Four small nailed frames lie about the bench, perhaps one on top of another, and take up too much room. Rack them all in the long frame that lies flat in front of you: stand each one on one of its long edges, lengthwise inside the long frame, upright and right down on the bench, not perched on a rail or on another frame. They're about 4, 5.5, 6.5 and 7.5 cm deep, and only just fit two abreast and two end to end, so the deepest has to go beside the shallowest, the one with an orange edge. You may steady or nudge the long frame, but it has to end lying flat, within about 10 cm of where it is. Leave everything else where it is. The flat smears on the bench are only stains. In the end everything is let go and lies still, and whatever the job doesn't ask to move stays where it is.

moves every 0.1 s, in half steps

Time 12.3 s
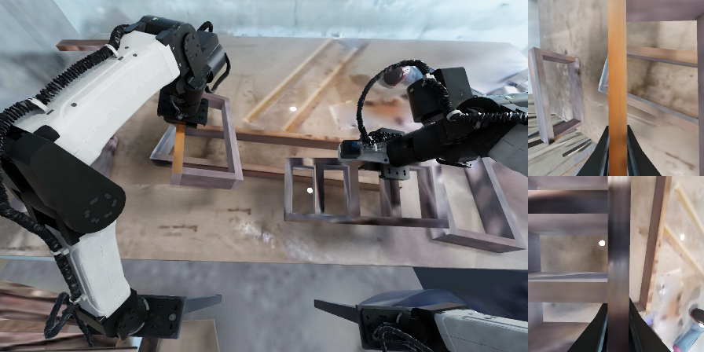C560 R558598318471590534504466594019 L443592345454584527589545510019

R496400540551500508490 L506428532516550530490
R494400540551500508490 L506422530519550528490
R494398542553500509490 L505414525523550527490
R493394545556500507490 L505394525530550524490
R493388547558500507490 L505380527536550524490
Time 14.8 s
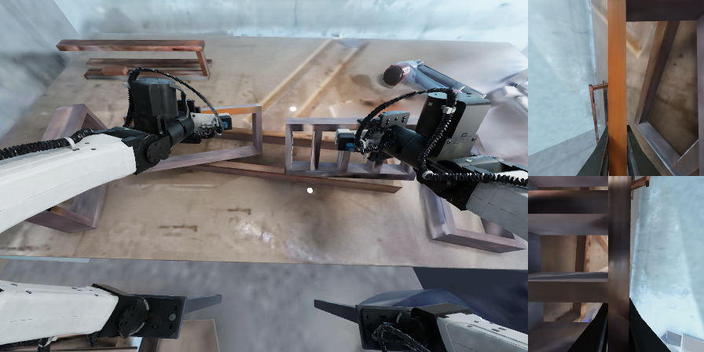C560 R558588341472544586496410544019 L454593357513547587500588452019

R497338555588500507490 L539316530589560483490
R498334549586500507490 L542320527589560483490
R499328545586502507490 L542330523587562485490
R502322539584502509490 L541346518582558486490
R503320535582502508490 L538358512576552489490
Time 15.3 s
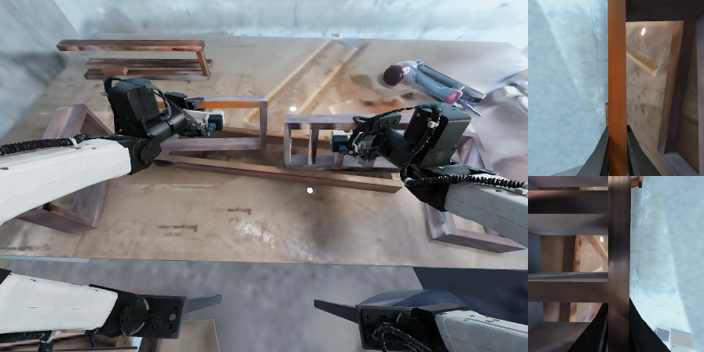C560 R558590346472534590494406534019 L457588361540529587497595469019

R502320529578502509490 L532360504571542490490
R503324525574502509490 L529356500569536491490
R502328521569502510490 L521352496565526491490
R504330519567502509490 L515356497563520492490
R503334517565502511490 L509360496558516493490
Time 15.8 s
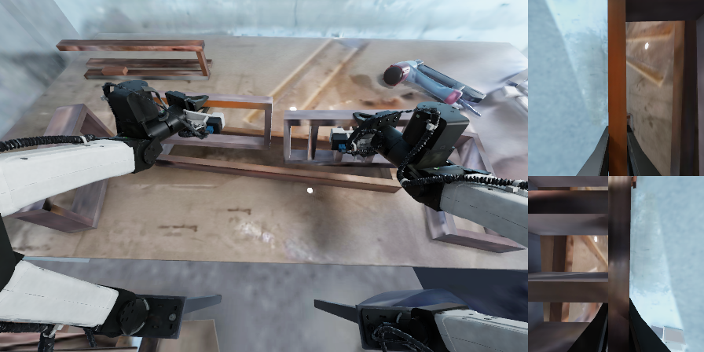C560 R557589347471529591494404529019 L460587362551521583497597477019

R503334515565502511490 L507366497556512495490
R503334515563502511490 L505372497554512495490
R503334515563502511490 L505372497552510494490
R503334515563502511490 L505372497552510494490
R503334515563502511490 L502372498552510494490
R503336515567502511490 L505374497556510495490
R501340516571502512490 L507378495558510493490
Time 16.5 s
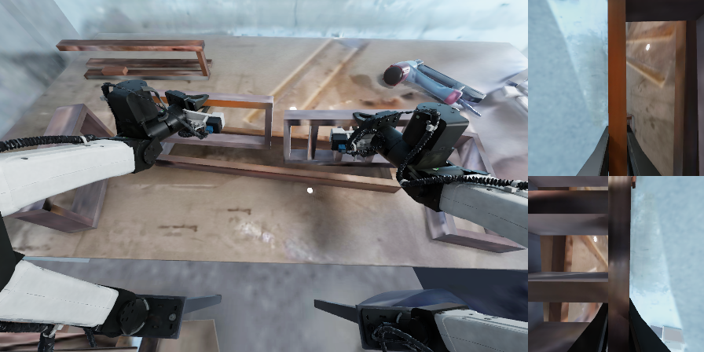C560 R557589347471528592494404528019 L460586362552520583497598478019

R495344515581502514490 L510386490567510493490
R491348515589502516490 L513392484573510492490
R487350512595502517490 L516400483577510491490
R484344509600502520490 L518400481581510492490
R484340507600502520490 L516396483581510492490
